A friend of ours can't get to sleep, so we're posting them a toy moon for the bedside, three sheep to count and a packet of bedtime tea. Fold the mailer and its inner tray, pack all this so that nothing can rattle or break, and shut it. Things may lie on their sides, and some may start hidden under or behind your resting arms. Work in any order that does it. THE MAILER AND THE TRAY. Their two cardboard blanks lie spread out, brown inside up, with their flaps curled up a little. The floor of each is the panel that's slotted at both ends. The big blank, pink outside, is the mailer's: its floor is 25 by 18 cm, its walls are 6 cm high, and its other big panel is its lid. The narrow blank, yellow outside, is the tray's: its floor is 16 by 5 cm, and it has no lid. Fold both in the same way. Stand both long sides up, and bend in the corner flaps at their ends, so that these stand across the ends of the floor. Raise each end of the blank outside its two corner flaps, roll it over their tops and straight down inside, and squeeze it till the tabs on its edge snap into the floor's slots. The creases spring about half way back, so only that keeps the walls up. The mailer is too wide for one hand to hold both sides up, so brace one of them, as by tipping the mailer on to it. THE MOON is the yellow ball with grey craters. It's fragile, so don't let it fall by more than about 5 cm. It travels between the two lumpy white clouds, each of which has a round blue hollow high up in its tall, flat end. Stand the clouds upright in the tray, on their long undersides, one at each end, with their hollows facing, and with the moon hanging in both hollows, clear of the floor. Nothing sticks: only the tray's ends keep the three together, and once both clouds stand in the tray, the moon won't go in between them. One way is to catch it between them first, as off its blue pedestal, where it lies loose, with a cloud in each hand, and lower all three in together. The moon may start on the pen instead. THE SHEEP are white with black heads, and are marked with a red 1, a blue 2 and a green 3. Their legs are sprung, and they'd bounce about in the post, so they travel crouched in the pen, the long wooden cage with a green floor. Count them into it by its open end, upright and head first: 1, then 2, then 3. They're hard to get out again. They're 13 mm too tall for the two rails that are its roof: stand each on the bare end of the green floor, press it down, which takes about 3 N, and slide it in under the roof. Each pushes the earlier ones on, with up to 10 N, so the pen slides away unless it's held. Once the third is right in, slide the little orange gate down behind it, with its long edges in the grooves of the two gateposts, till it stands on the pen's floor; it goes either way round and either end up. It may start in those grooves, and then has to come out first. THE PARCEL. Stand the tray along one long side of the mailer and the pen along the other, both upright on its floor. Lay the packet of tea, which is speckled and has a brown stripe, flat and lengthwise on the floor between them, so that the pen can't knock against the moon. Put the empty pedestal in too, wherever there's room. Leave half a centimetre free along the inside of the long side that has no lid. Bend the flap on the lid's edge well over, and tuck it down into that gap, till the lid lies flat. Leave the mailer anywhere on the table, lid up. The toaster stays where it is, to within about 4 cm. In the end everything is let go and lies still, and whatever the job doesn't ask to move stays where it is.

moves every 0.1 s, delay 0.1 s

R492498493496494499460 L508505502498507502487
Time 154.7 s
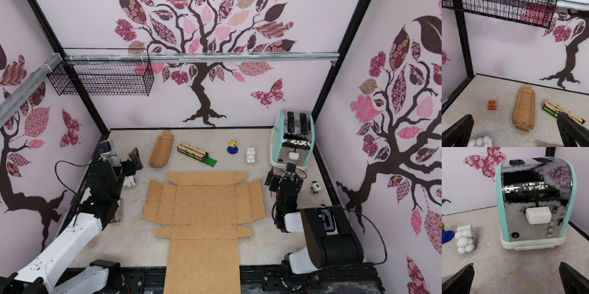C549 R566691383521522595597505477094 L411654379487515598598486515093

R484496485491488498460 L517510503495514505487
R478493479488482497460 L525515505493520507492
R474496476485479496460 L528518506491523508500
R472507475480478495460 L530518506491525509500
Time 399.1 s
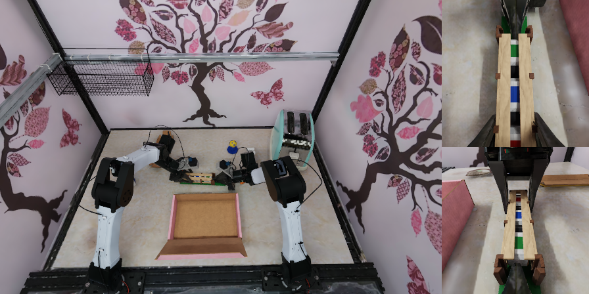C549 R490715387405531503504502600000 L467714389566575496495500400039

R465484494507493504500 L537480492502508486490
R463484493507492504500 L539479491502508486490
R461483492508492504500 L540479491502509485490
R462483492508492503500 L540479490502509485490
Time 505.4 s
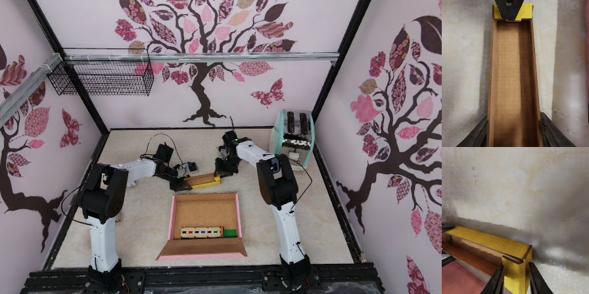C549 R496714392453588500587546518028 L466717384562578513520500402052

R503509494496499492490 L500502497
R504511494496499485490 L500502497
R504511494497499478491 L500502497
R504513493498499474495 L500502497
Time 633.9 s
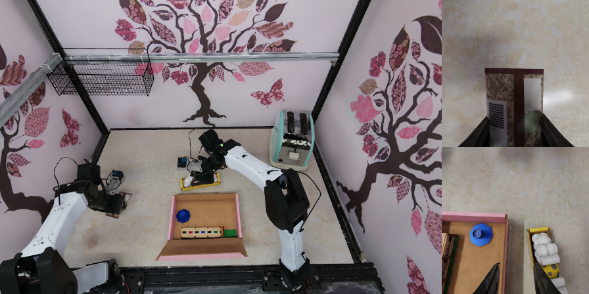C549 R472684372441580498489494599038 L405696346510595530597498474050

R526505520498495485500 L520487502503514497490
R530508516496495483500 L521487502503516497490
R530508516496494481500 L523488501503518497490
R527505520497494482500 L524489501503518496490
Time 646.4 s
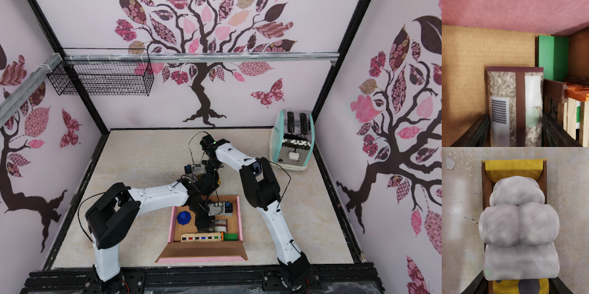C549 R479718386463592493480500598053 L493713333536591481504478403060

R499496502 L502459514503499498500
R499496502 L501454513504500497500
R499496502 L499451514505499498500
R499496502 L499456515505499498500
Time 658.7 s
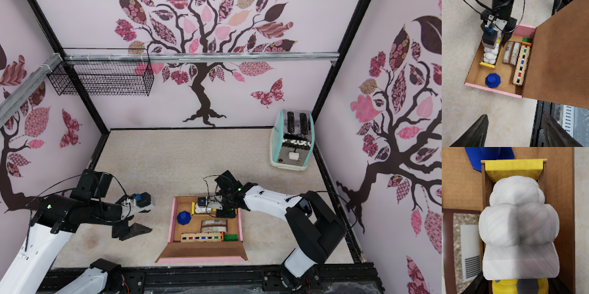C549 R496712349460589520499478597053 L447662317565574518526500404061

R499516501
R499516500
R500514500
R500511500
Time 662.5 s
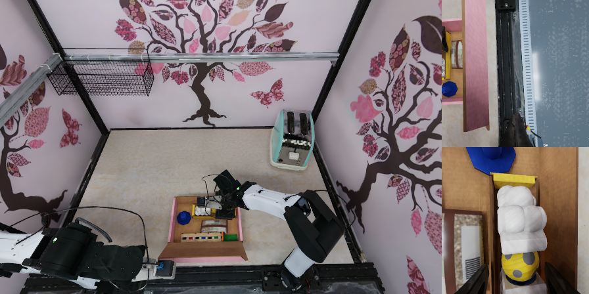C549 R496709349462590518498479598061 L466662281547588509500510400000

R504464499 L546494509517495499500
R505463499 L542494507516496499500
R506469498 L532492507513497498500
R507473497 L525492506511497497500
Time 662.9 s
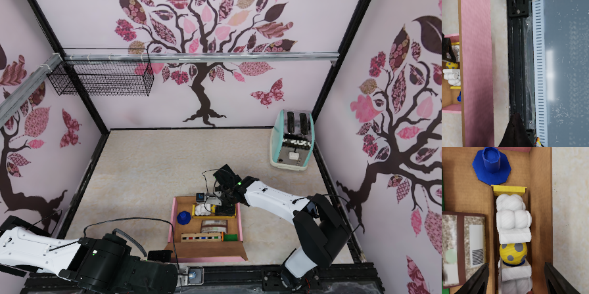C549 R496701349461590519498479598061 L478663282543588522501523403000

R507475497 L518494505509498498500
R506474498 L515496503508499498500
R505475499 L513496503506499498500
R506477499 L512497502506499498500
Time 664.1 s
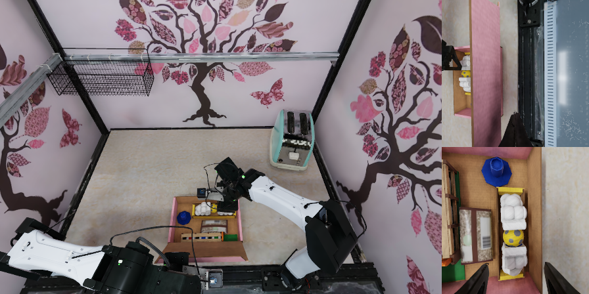C549 R498693348463591517498481598061 L485662283541586530503531405000

R502486502 L503498501503500499500
R501487502502499502500 L503498501503500499500
R501487502502499502500 L502499501503500499500
R501487502502499502500 L502499501503500499500
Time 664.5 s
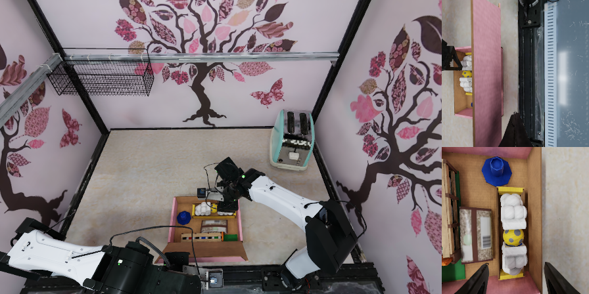C549 R498693348463591517498480598061 L485662283541586530503532405000

R501487502502499502500 L502499501503500499500
R501487502502499502500 L502499501503500499500
R501488501 L502499501503500499500
R500492500 L502499501503500499500
R500497499 L502499500
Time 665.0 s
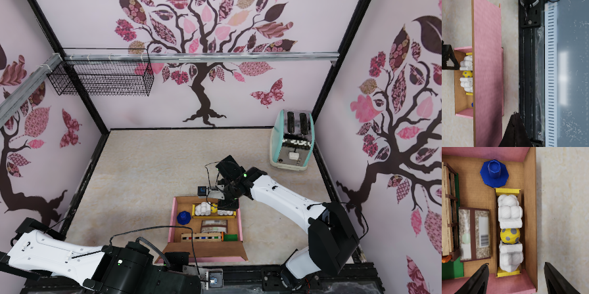C549 R499690349462590520498478598061 L485662283541586531503533405000

hold
hold
hold
hold
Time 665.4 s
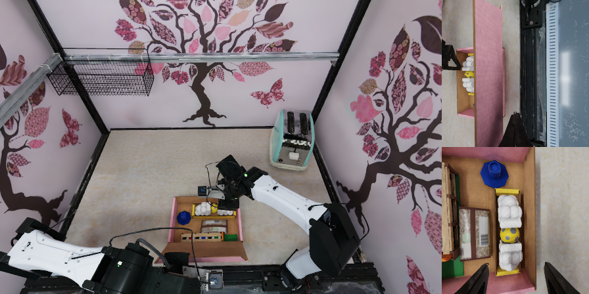C549 R499690349461590519498478598061 L485661283542585532503534406000

hold
hold
hold
hold
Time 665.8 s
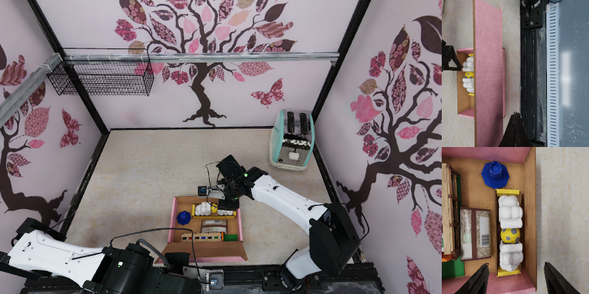C549 R499690348461590519498479598061 L485661283542585532503534406000

hold
R505496502506497504486
R510492504511494508486
R515490505516491511491
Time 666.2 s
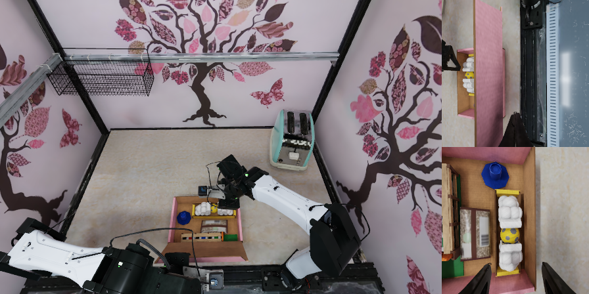C549 R501688349457587523497474596048 L485661283542585532503534406000

R514489505519488512500
R510489507520486513500 L500504505
R508490507520485513500 L500508509
R507489507521485514500 L499517520
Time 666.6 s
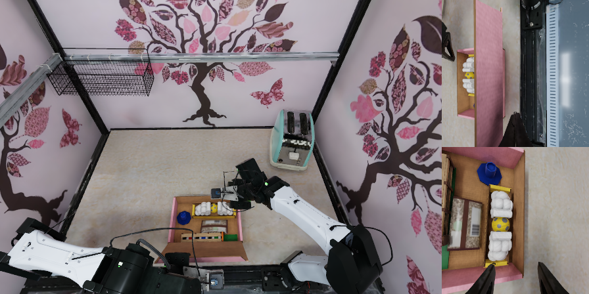C549 R508685351444576533493456590047 L486663284542585533504534406000

R507488506521485514500 L497525529
R507487506522484514500 L497512535
R507486506522484514500 L500497535499504499500
R507487504522483514500 L500488537499504499500
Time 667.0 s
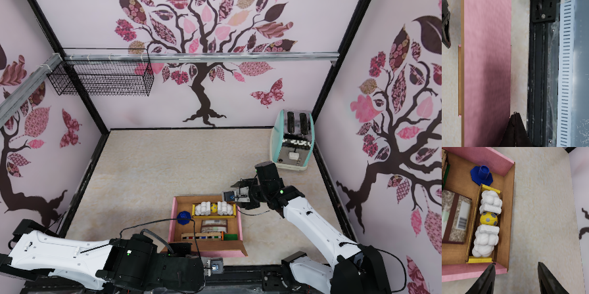C549 R513682353433563539491441580047 L485666294542584534505535406000

R506487502522483514500 L499488539500504501500
R506486501522483514500 L498491538499504502500
R506485501522482514500 L499493537499506502500
R507485500523482514500 L501495536499507501500
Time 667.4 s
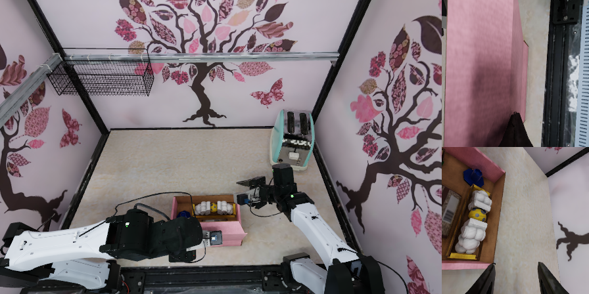C549 R518679355421545541492426566047 L484662309540584536509535407000

R507486499522482514500 L502497536499507500500
R507490498521482513500 L504500536499508499500
R508490497521483513500 L505502537499508499500
R507491496519484512500 L506505536499508498500
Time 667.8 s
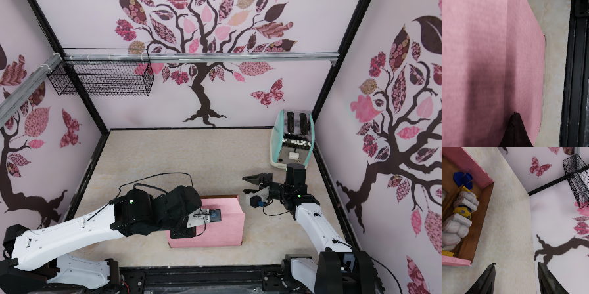C549 R523674358410524537496412547047 L483664324538586535508535407000

R506493495517485511500 L507508536500507498500
R502495494512489508500 L507511535500507497500
R499499493507492505500 L507514535500507497500
R497502493503495503500 L507521533500507497500
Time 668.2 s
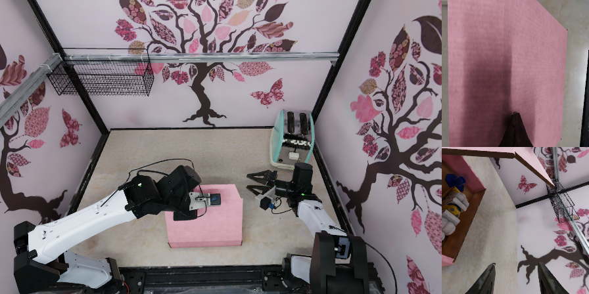C549 R524671358406513531499406535047 L483667335538585535507536407000

R498505495500497502500 L506527531499507497500
R498507497 L506531529499506497500
R499509497497499501500 L506532528499506497500
R499510497496500501500 L507515510499506497500
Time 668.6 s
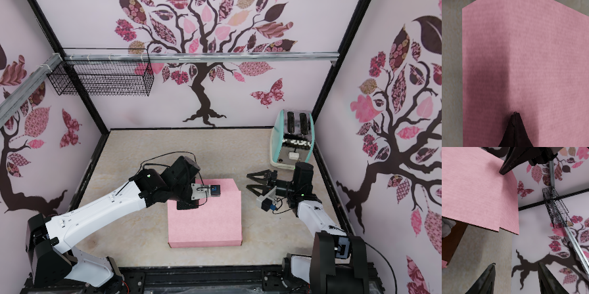C549 R524670357405511530499405531047 L482677347538586535506535407000

R499510497496500501500 L507497493499506497500
R499510498496500501500 L506481478499505496500
R499509498496500501500 L504473472499504496500
R499509498495500501500 L502472467498502497500
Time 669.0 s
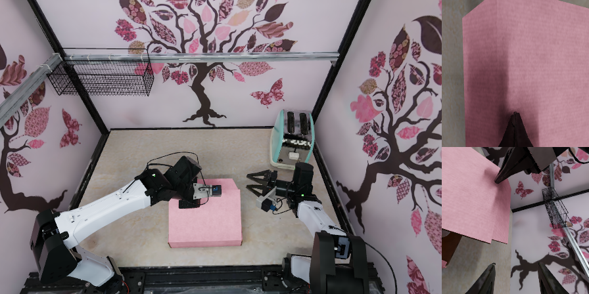C549 R524670357405511530499405531047 L484675343540585533503535406000

R499510498495500501500 L498476468498499498500
R499510498495500501500 L494497467491494501500
R499510498494500501500 L491514467486489505500
R499510498494500501500 L490526467482485506500
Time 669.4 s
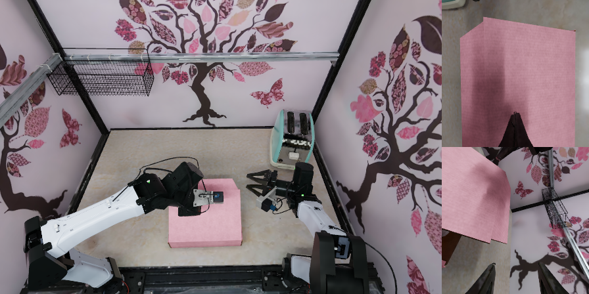C549 R524670357405511530499405530047 L485672334538587530507530405000

R499510497494500501500 L490534465480483508500
R499510497494500501500 L490530474484487507500
R499510497494500501500 L489533475484487507500
R499510498494500501500 L489530476485488506500
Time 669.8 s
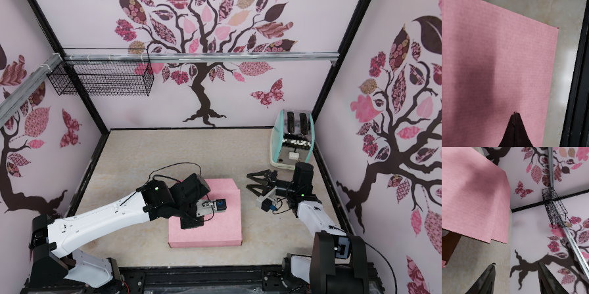C549 R524670357405511530499405530047 L484680327531592523518518403000

R499510498494500501500 L490529475485489506500
R499509498495500501500 L492523480488492506500
R499509498495500501500 L492520482489493505500
R499509498495500500500 L493518482489494504500
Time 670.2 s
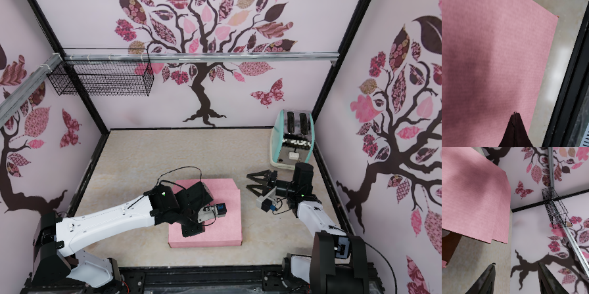C549 R524670357405511530499405531047 L484685323526595518527511404000

R499508498496500500500 L492519481489495504500
R499508499496500500500 L492518481489496504500
R499507499497500500500 L493517482490496504500
R499506499 L493515483490497504500
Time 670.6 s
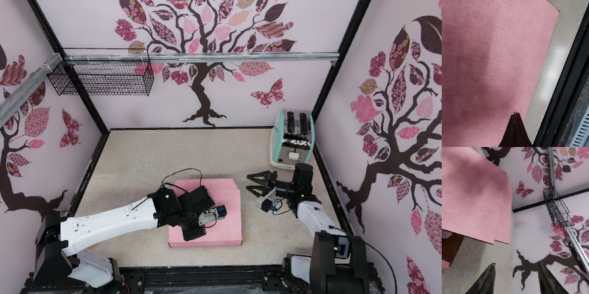C549 R524671357405511529499405533047 L483688321523596515531508405000

R499506499 L493515483490497504500
R499506499 L492515483490497504500
R499506499 L492514484491498504500
R499506500 L492512486492499503500
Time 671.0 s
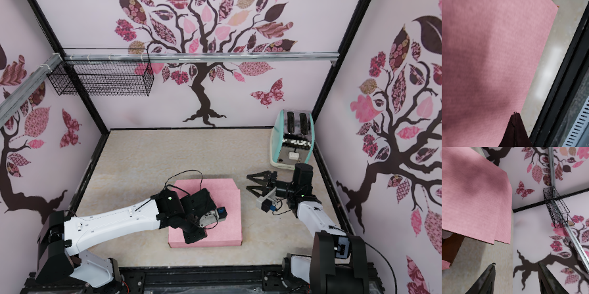C549 R524671357405511529499406533047 L483690319522597512534504406000

R499506500 L493510489493500503500
R500505500 L493508490494501503500
R500505500 L493507490494501503500
R500505499 L493507490494501503500
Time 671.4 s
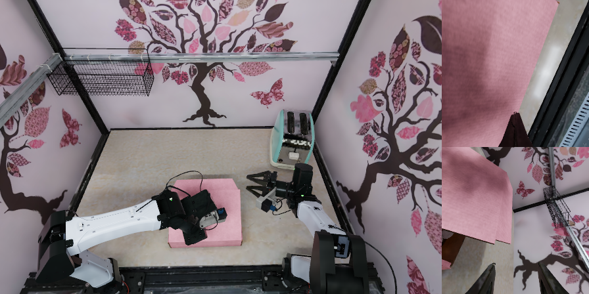C549 R524671357405512529499406534047 L483690318521597511535503406000

R499504499 L493507490494501503500
R499504499 L493507490495501503500
R499504499 L494507491495501502500
R500504500 L494506492495501502500
R500504500 L494506493496501502500
R500504500 L495505493496501502500
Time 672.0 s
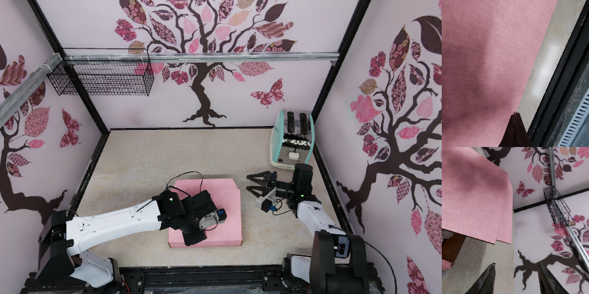C549 R524671357405512529499406534047 L483691317521597510535502406000

R500504500 L495505494496500502500
R500504500 L495505494496501502500
R500504500 L495505494496501502500
R500504500 L495504494497501502500
R500504500 L495504494497501502500
R500503500 L495504494497500502500
R499502499 L495504495497500502500
R500502500 L495504494497501502500
R500502500 L495504495497501502500
L495504495497501502500
L495504495497501502500
L495504495497501502500
L495504495497501502500
L496504495497501502500
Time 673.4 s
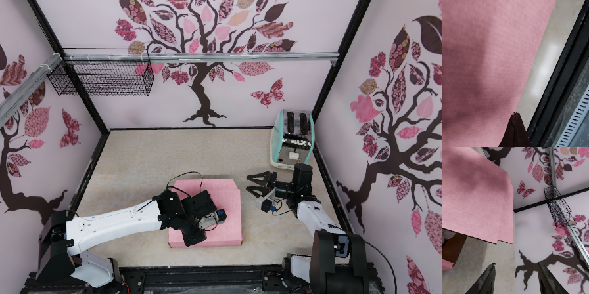C549 R524672356405512529499406534047 L482691317520598508535501406000

L496504496
L497503497
L498502499
hold
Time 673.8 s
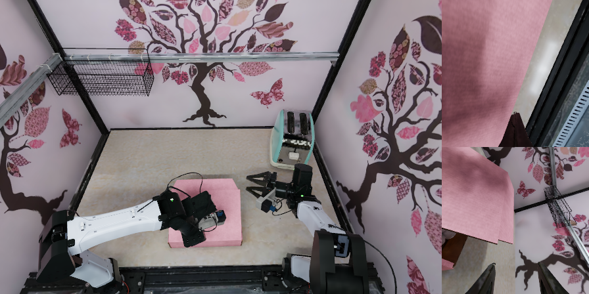C549 R524672356405512529499406535047 L482692316519598507534500406000

hold
R496506503497499500500 L499505505
R491512505495498501500 L498510512
R488513506494498501500 L499512513
R486509506496498501500 L500512514
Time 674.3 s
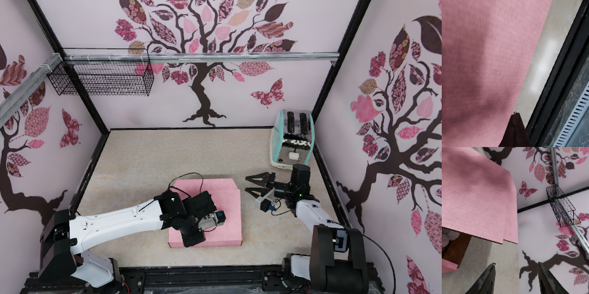C549 R521677357404513526499409541047 L480695318517598505534499406000

R485501505499498501500 L503506509501500497500
R485498505501498501500 L505502506502500497500
R489496504 L505499505502500497500
R491495504502500501500 L504498505502500497500
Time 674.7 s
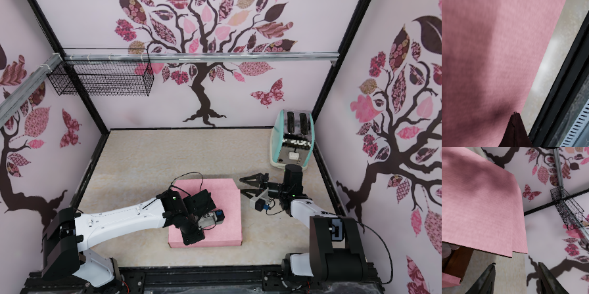C549 R517678358404513523498409542047 L481696318517598506534499406000

R491495503502500502500 L503498504
R490496502501499502500 L503498504
R490496502 L503498504
R491495503502499501500 L503498504
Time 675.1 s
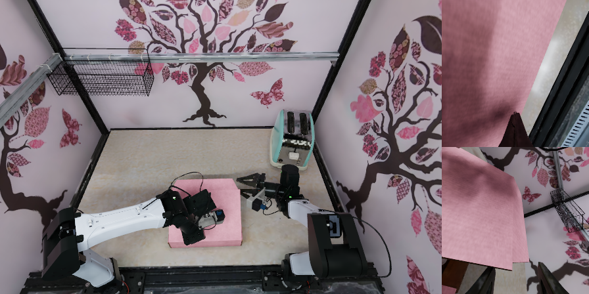C549 R515678358403512522499410543047 L481696319518598506534499406000

R490495503502499501500 L503498504
R492496503 L503498504
R495496503 L503498504
R498495503 L502498503
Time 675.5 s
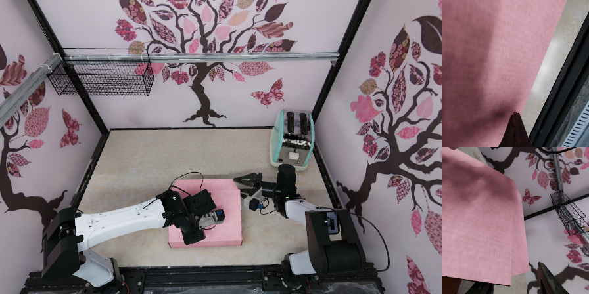C549 R512678358403511520498409542047 L481696319518598506534499406000

R499496502 L501498503
R499496502 L500499502
R498497502 L499499502
R498497502
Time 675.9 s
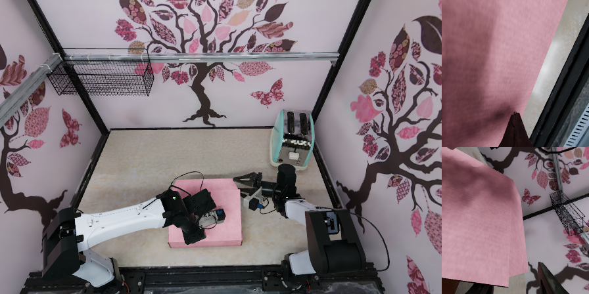C549 R512677358403511521499409542047 L482696319519598506534500406000

R498497502 L499498501
R499497501 L500498501
R499497501 L500498501
R499497501 L500498501
